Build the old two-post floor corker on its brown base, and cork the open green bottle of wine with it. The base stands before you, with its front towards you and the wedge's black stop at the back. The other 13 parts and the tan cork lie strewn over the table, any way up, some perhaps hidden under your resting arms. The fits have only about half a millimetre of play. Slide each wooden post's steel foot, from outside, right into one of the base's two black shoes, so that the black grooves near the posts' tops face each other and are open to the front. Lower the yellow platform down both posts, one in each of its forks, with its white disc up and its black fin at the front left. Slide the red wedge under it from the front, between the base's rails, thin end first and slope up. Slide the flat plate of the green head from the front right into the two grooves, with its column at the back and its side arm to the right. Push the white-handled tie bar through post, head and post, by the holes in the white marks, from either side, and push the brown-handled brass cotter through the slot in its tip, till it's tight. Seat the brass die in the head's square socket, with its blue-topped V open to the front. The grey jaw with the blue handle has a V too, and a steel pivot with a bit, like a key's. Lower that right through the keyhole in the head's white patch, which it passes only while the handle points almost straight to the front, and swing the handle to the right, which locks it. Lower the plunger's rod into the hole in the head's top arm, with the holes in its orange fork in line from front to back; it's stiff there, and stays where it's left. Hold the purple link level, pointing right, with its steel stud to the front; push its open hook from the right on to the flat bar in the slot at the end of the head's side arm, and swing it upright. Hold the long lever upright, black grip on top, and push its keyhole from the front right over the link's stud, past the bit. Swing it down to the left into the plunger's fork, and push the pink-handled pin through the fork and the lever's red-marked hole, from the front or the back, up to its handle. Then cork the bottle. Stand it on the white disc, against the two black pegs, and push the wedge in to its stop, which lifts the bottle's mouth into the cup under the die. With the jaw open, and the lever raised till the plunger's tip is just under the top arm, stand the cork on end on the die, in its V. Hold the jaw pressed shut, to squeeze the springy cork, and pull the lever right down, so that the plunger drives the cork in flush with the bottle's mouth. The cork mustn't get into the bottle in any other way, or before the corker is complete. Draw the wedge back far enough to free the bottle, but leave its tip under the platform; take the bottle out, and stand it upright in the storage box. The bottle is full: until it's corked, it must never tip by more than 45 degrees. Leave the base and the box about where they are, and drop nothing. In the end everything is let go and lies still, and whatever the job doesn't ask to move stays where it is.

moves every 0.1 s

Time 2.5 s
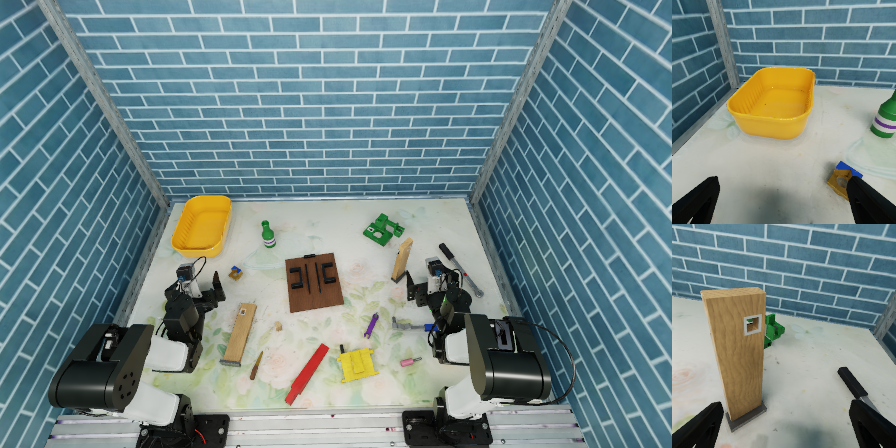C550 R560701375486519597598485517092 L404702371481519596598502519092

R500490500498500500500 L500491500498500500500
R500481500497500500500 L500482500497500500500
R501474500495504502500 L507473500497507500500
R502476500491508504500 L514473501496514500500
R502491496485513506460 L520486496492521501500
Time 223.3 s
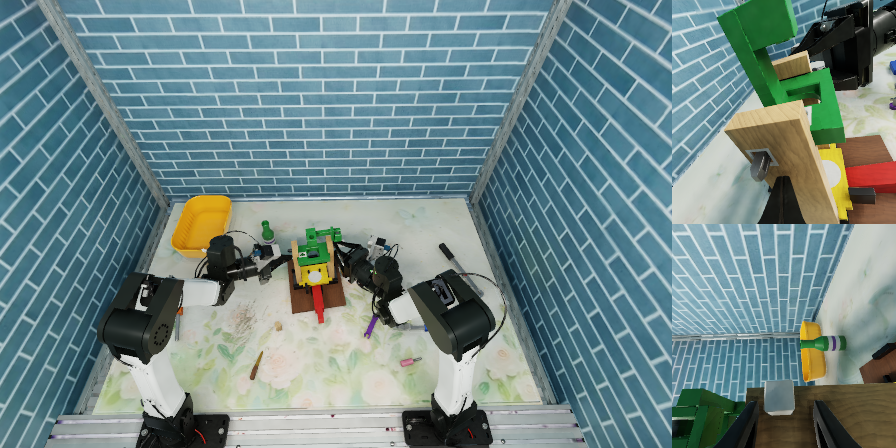C550 R497689386432502573502600499041 L468695381591517537530533411000

R505496503 L498500501
R505497503
R504497503
R503497502
R503497501
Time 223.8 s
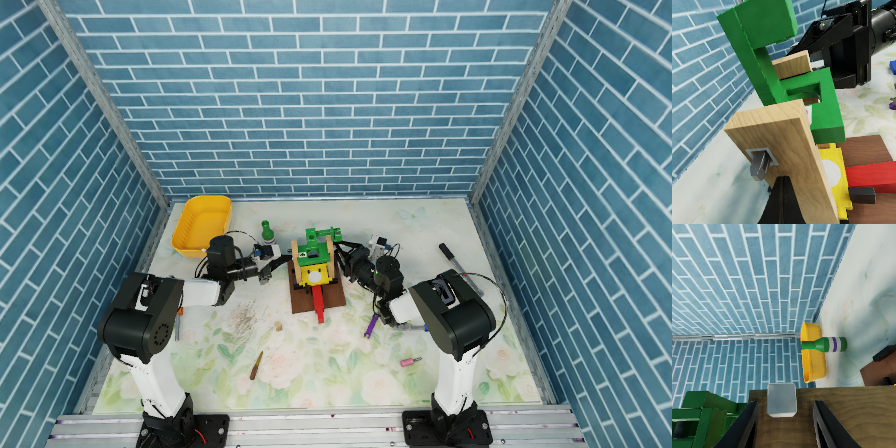C550 R498689387432501573502600500041 L468695381591517537530533411000

R502498501
R501499501
R501499500
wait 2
R503500497 L494499498
R506500494 L489498497
R508500491 L484498495
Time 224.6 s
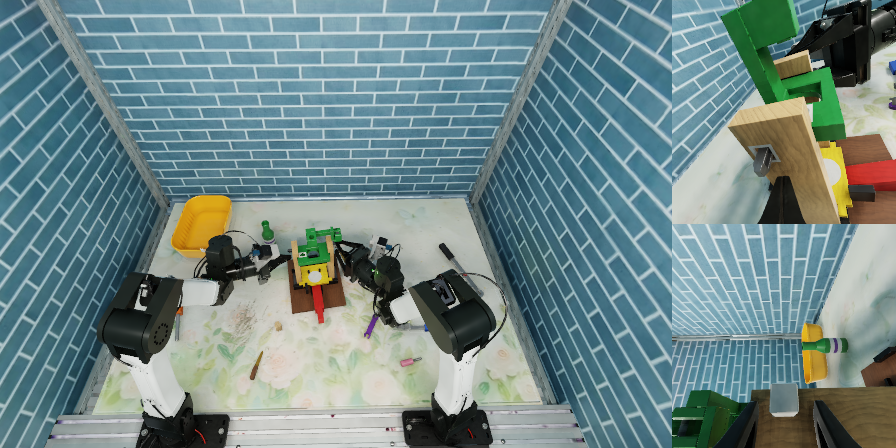C550 R499689387432501574502600500041 L467695381591517537530533411000

R510500489 L481497494
R512498486 L481496491
R513497483 L482493490
R517493475500497500500 L477485485498499501500
R519489469499496499500 L471478481495497502500
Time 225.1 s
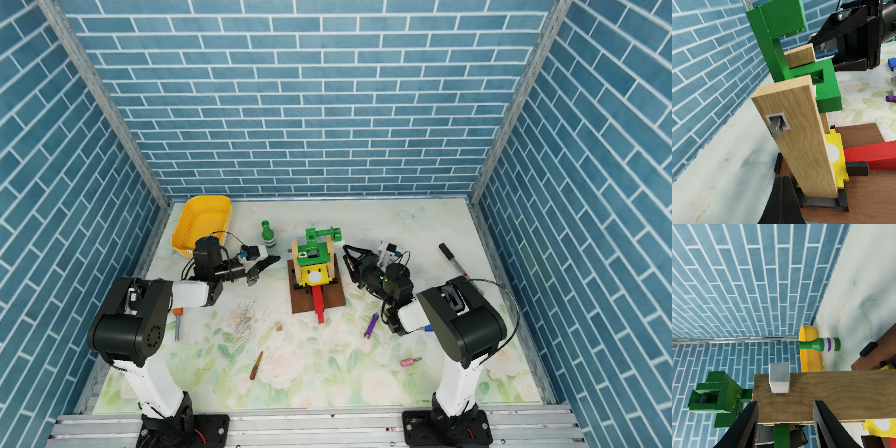C550 R505688381434501575502600500041 L459694379590517539532532411000

R514489473499495499500 L475479482494497502500
R508505482495490494495 L481488477490493504530
R504527490490485487495 L487504471483490506530
R502545495486482482494 L491514467478485507521
R497547496485479481494 L493515470478482509500
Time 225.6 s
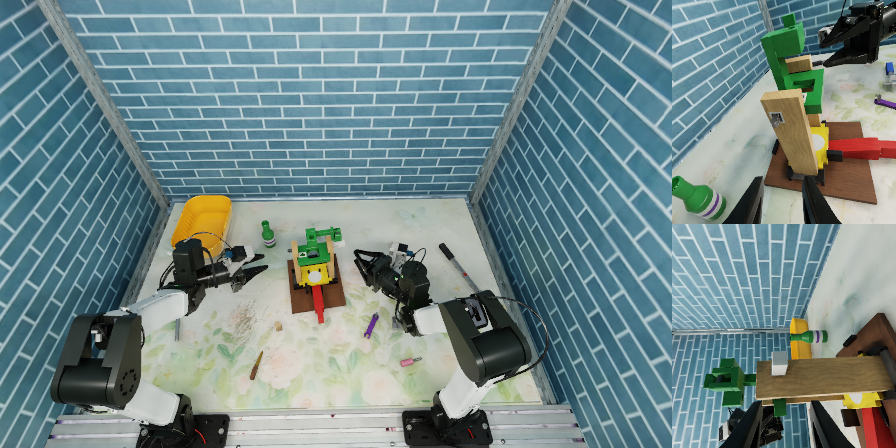C550 R511689379429510569511599497034 L452687371585525546540525412029

R492546498486478482494 L495520471477479509500
R492551498485478483494 L497524470475478509500
R493556498484479484494 L496526468475476510500
R495555498484480485494 L494525467475475510500
R494548499486482487494 L492525465475474510500
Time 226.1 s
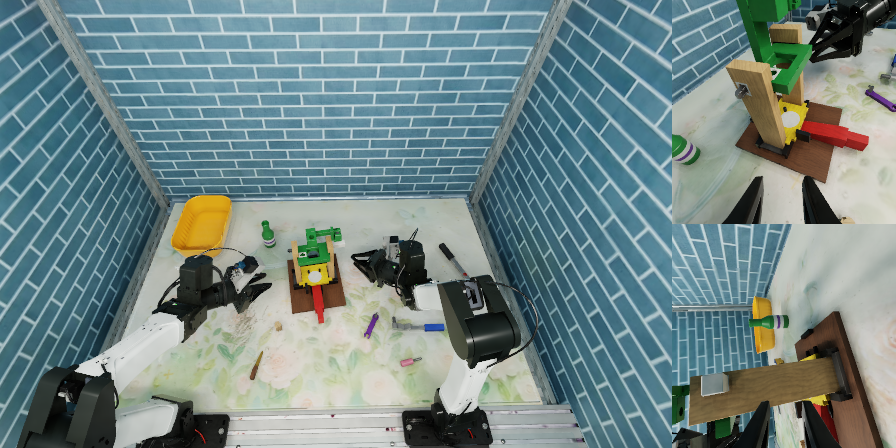C550 R510702384421532552532594490024 L455691358572545554555511417029

R493543499487484488494 L489526464475473510500
R488539498489486490494 L487528463475472511500
R485536499490488492494 L485528462476472511500
R480531497491490495494 L482528459477471511500
R475527495492492497494 L479526457478470512500
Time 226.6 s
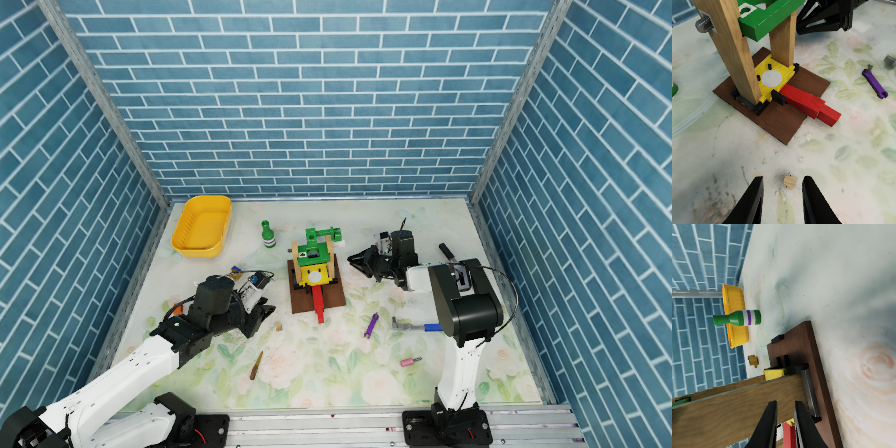C550 R507712389420544540543590489013 L458696343553565554572498431029

R472521491493493498495 L478524455479470512500
R473518492494495499495 L477521456481469512500
R483514493494497499495 L479515459483469511500
R492512495495499499495 L482509463485469510500
R497510496495500500500 L484507466487470510500
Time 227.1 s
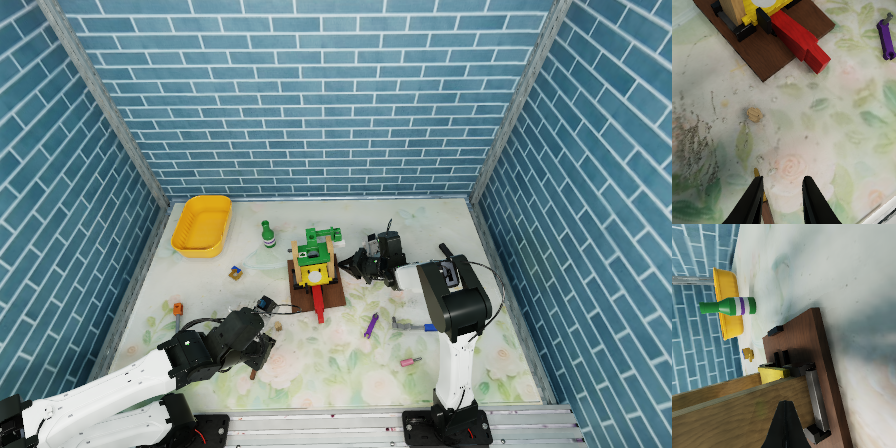C550 R500715388418545536545589489000 L459702324533582546587493450029

R497509496495500500500 L484509467487470511500
R497509496495500500500 L479511465488473512500
R497509496495499500500 L473511464490476512500
R497508496496499500500 L472507475494481509500
R497506496497499500500 L464507481497484508500
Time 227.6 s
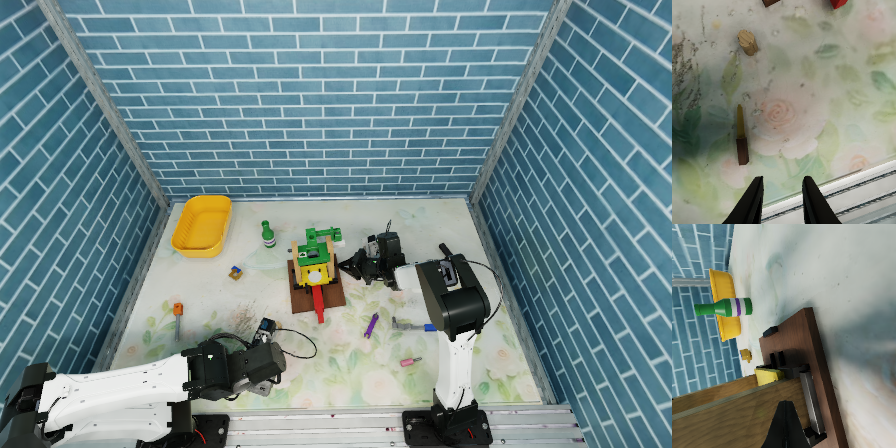C550 R500717387419546535545588487000 L457706309516592536595495470029

R498503496 L461507487499486506500
R499501497 L458508487500488506500
R500501498 L462508490501491506500
L470512497502493507500
L477515503503495507500
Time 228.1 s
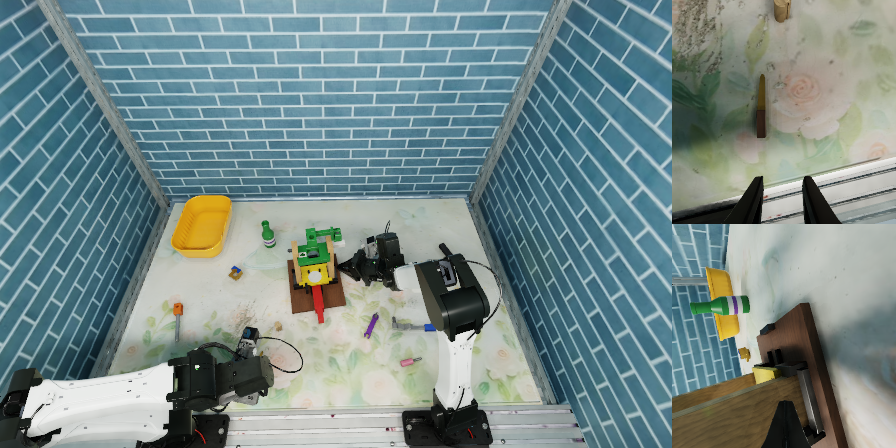C550 R500718387419547534545588486000 L449709304512593534598495479029

L481516506503496507500
L485513507504497505500
L488510508504498504500
L488510508504498504500
L489510508504499504500
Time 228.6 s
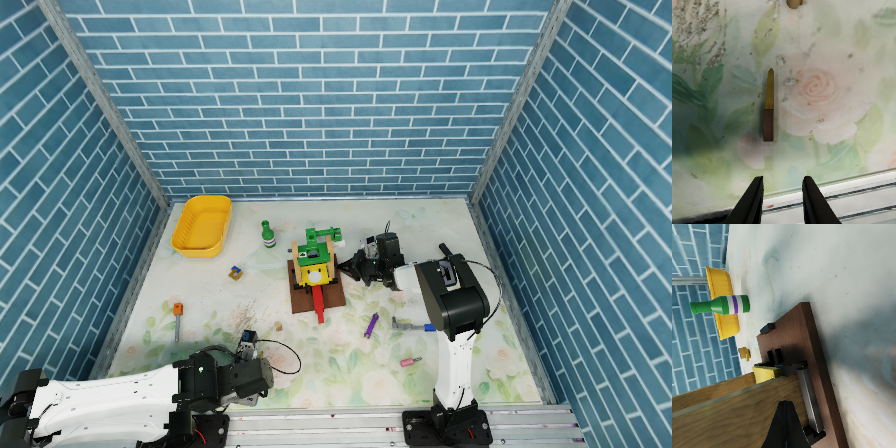C550 R500717387418547534545588486000 L448714304510593534598496481029

L489510508504499505500
L489508507504500505500
L489506506504500505500
L488503505504500505500
L488502505503499505500
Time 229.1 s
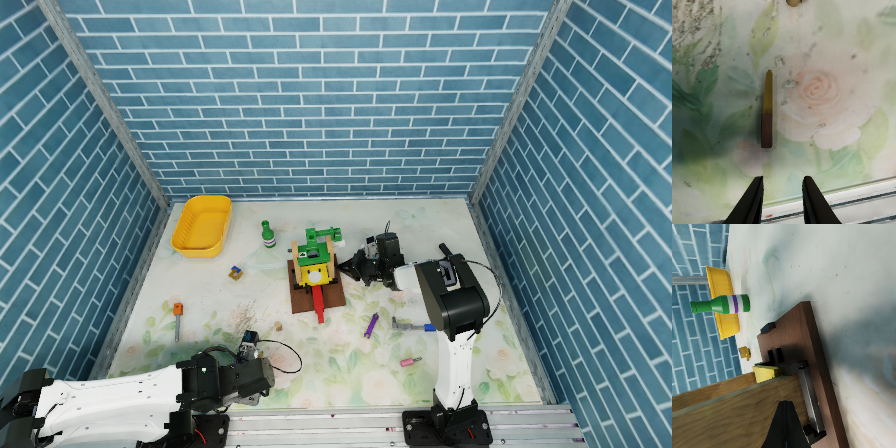C550 R500717387418547534545588486000 L448716305511593534598496481029

L487502505503499505500
L487502505503499505500
L488502503503500505500
L491500502502500504500
L493500501502500503500
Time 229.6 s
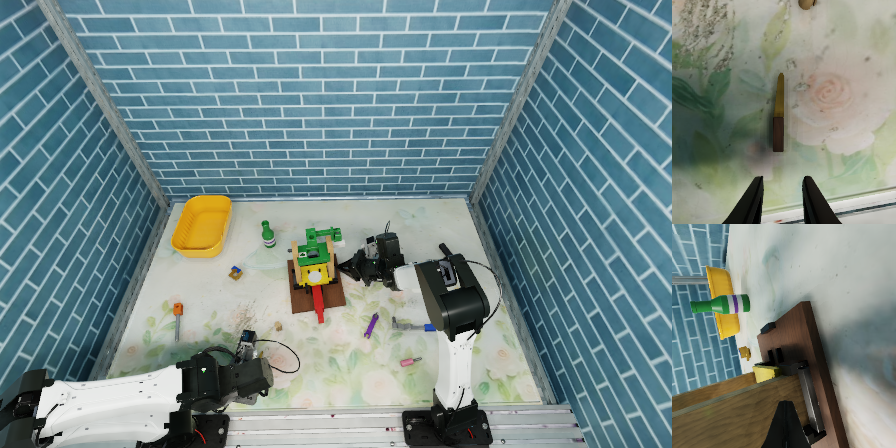C550 R500717387418547534545588486000 L446716306507593537598500482029

L496499500
hold
hold
hold
hold
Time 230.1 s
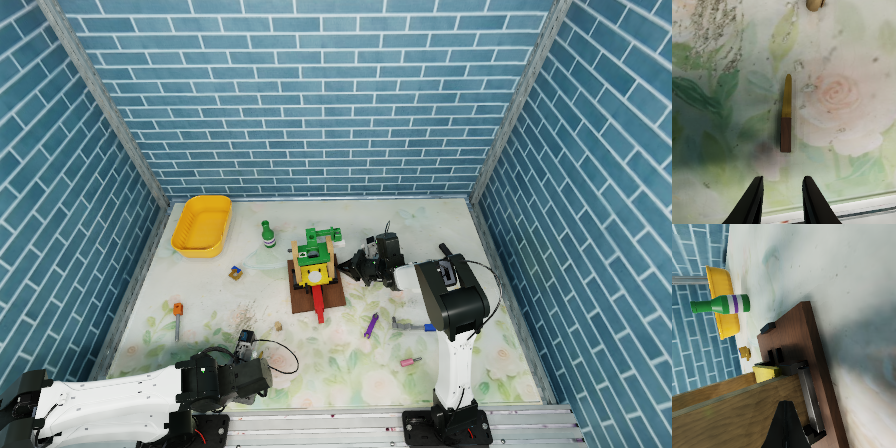C550 R499717386418547533545588486000 L445716306505593538598502482029

hold
R498501500
R496501500
R495501500
R493501500
R492501500
R492501500
R492501501
R492501501
